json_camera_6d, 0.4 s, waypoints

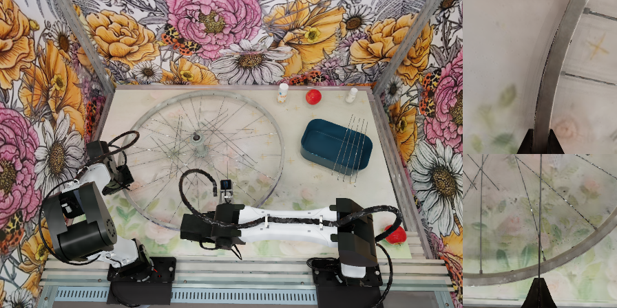R -10 181 812, 2 0 100, 100 -4 -2, 1. L -378 100 978, -9 22 97, 88 -43 18, 13. Camera 928, -1 -51 -86
{"right": {"position": [-0.010, 0.181, 0.812], "rotation": [-0.037, -0.999, -0.004, 0.999, -0.037, -0.023], "gripper": 0.001}, "left": {"position": [-0.378, 0.100, 0.978], "rotation": [-0.461, -0.874, 0.153, 0.882, -0.433, 0.184], "gripper": 0.013}}

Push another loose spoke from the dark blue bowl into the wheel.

{"right": {"position": [-0.011, 0.139, 0.861], "rotation": [-0.098, -0.995, -0.013, 0.994, -0.097, -0.050], "gripper": 0.000}, "left": {"position": [-0.378, 0.101, 0.978], "rotation": [-0.460, -0.874, 0.154, 0.883, -0.432, 0.184], "gripper": 0.008}}
